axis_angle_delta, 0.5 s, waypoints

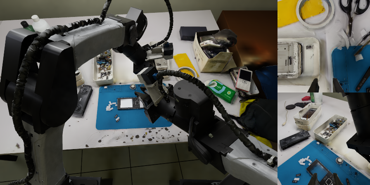R 271 2 146, 63 68 -38, 73 -68 -1, 22. L 408 -45 73, 3 -56 -83, -100 -1 -2, 21. Camera 52 -3 549, 48 2 -88, 2 -100 -1

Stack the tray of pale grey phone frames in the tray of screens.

right position: 0.0 0.0 -0.1; rotation: -0.75 0.47 0.48 0.5; gripper: 2.2
left position: 0.8 -0.4 0.3; rotation: -0.24 -0.92 0.30 1.7; gripper: 2.2
